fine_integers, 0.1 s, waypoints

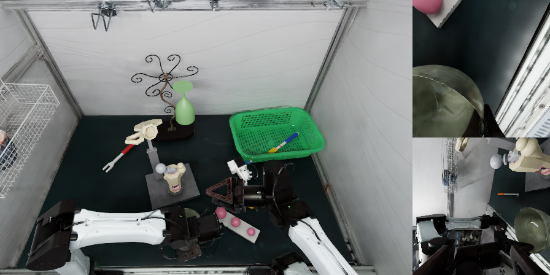R 174 -88 254, 12 97 -20, 15 -22 -96, 76. L 95 -13 85, 17 -7 -98, -94 -30 -14, 5. Camera -140 -65 878, 65 0 -76, -1 -100 0
17449,-8791,25362,-17796,-497,-2188,7576,9482,-1292,8472,-24758,18328,-2761,522

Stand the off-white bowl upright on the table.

17412,-8803,25410,-17774,-559,-2210,7548,9582,1311,6145,-23542,17834,-2062,0
